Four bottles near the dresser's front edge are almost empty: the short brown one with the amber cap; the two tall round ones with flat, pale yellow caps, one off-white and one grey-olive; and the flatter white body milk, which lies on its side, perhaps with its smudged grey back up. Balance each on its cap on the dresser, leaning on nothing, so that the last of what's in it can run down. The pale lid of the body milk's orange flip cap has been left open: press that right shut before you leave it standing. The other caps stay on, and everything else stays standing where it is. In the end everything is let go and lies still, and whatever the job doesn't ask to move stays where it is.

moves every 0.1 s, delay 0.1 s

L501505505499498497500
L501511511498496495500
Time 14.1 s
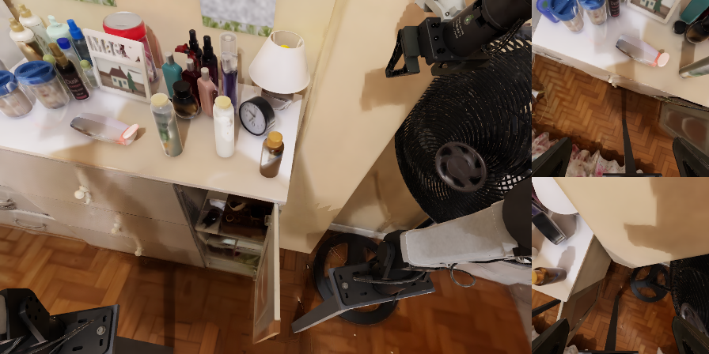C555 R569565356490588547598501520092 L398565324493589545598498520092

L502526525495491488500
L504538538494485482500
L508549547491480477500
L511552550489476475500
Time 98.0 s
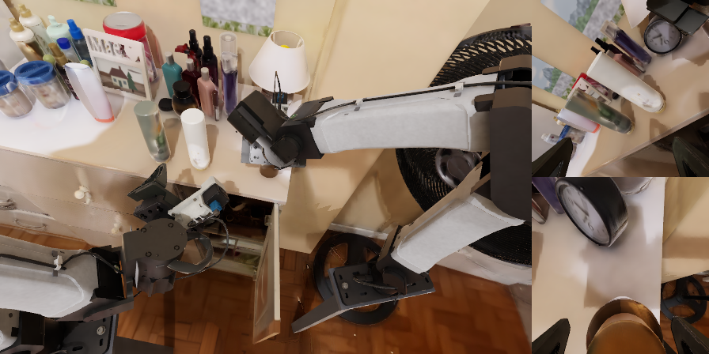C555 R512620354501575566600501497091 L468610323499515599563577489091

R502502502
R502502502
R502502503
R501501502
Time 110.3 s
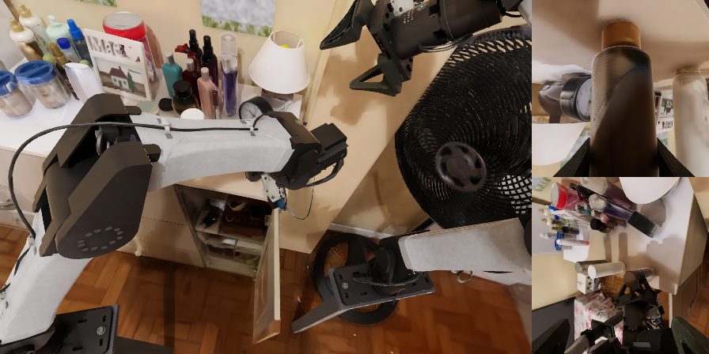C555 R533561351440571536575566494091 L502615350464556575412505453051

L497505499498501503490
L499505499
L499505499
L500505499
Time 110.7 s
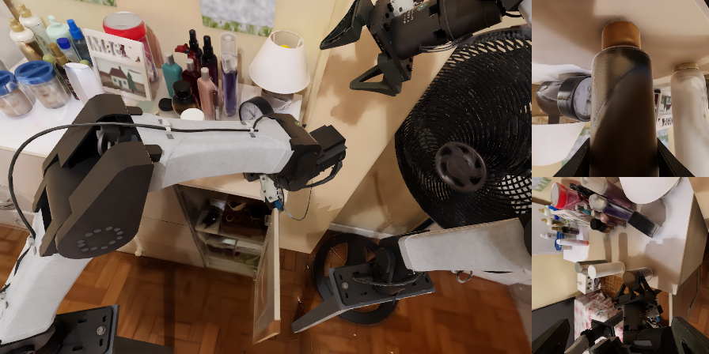C555 R533561351440571536575566494091 L501615350462554575411503454051

L500505499
L500504499
L500504499
L500504499
L500504499
L500504499
L500504499
L500504499
L500503499
L500503499
L500503499
L500503499
L500503499
L500503499
L500503499
L500503499
L500503499
L500503499
L500503499499500500540
L500502499499500500540
L500500500500500500532
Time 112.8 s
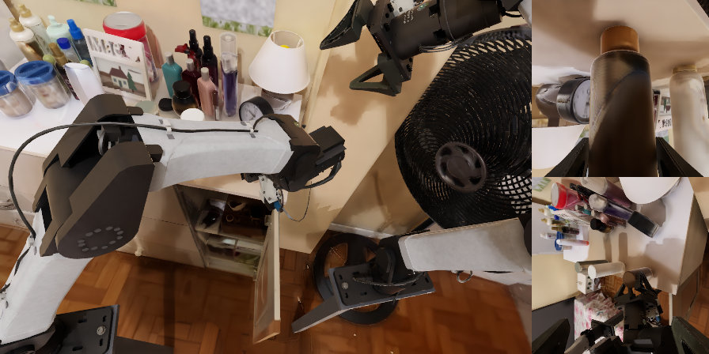C555 R533561351440571536575566494091 L501618349462557573411500454073

L503485503505500498500
L504478504507500497500
L503478504507500498500
L504479504506500498500
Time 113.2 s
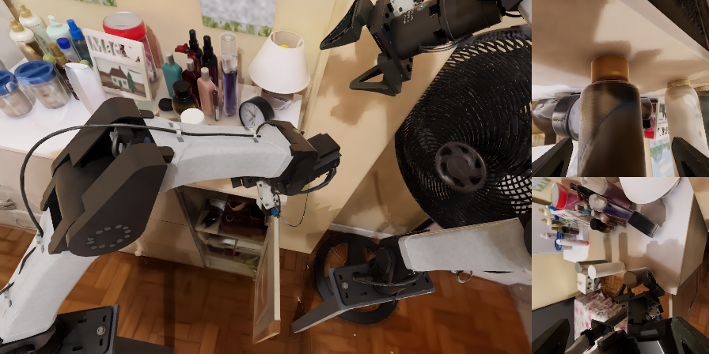C555 R533561351440571536575566494091 L500622348461558571411497454091

L504481503505500497500
L507479498504501496500
L509477494504502496500
L513470481503505497500
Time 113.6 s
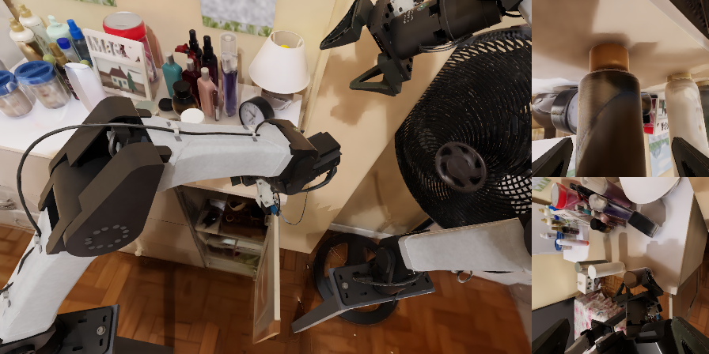C555 R533561351440571536575566494091 L500619349461556573411498454091

L518467468502509497500
L512463461502510496500
L500462460501509496500
L483465475500503500500
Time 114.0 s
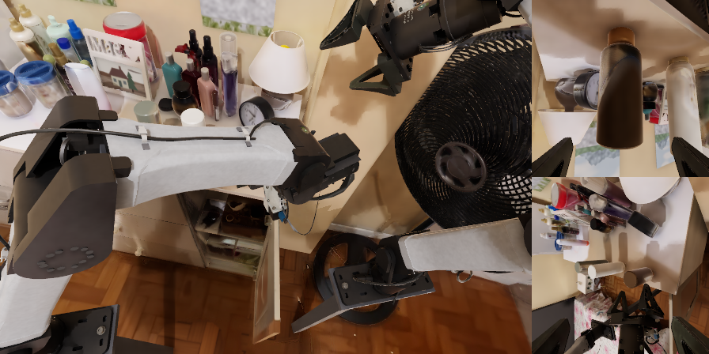C555 R533561351440571536575566494091 L504607340470555578408504462091

L475468490498499502500
L477480500498497502500
L483486506499496501500
L489492506499497500500
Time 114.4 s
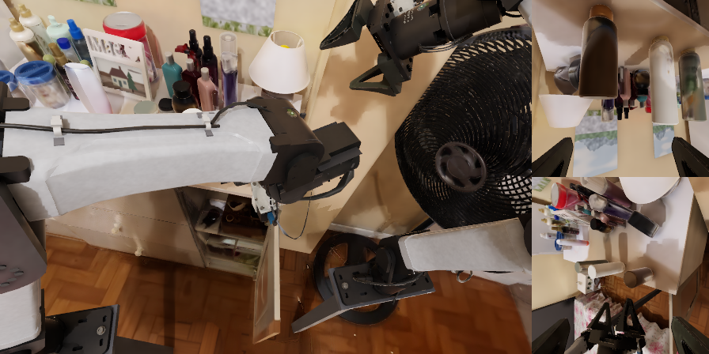C555 R533561351440571536575566494091 L498596335470555578407501463091

L496495504
L499495503
L500495502
L500495502
L500496502
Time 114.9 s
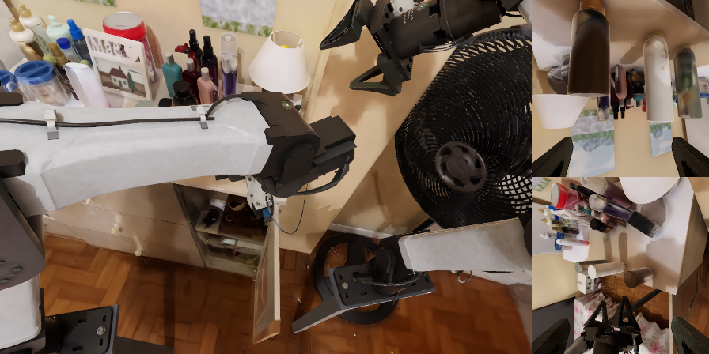C555 R533561351440571536575566494091 L496596336468555577408500462091

L500497502
hold
hold
hold
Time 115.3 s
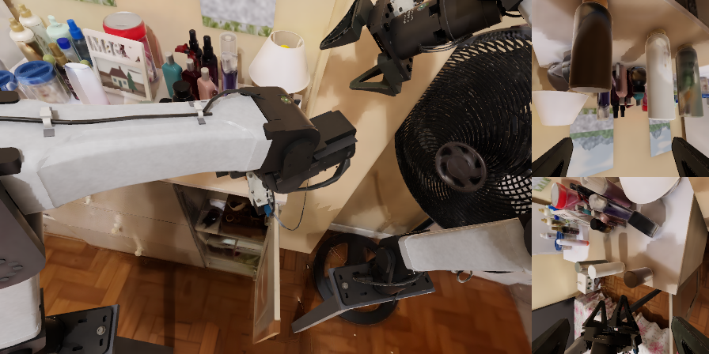C555 R533561351440571536575566494091 L497594337469555577408502461091

hold
hold
hold
hold
hold
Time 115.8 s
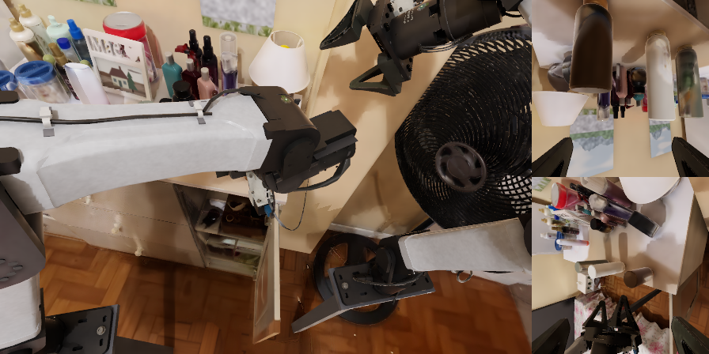C555 R533561351440571536575566494091 L497595337469556577408502461091

hold
hold
hold
hold
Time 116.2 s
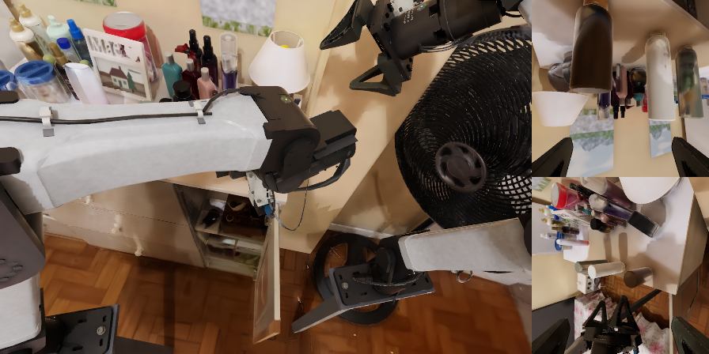C555 R533561351440571536575566494091 L497595337469556577408502461091

hold
hold
hold
hold
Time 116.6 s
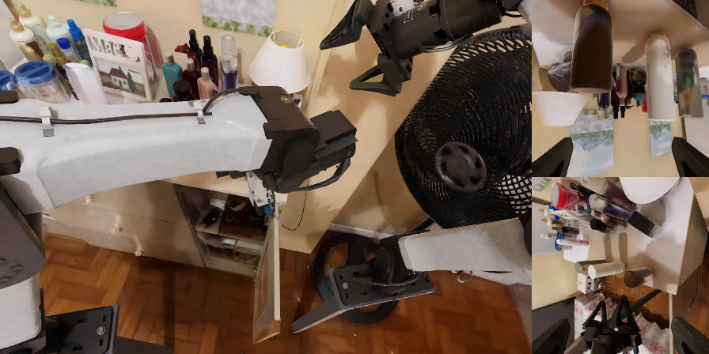C555 R533561351440571536575566494091 L497595337469556577408502461091

done
